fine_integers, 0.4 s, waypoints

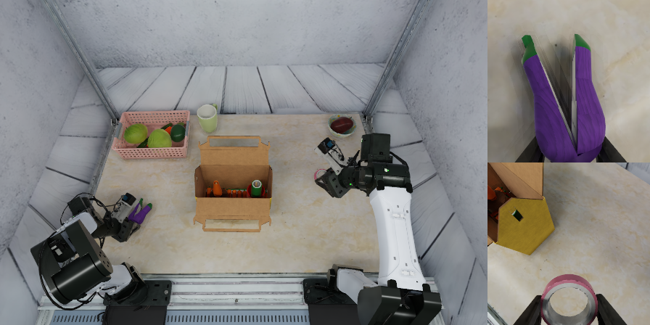R 266 -257 258, 48 41 -78, 64 -76 0, 47. L 221 370 24, 42 -29 -86, -50 -86 4, 45. Camera -140 -36 950, 55 1 -83, 0 -100 -2
26573,-25697,25767,-25941,-9469,-9181,4725,22061,36980,2380,27756,-7261,7402,4453

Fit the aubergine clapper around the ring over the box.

26576,-25674,25783,-25963,-9349,-9213,315,22447,37125,2799,27803,-7496,7728,0
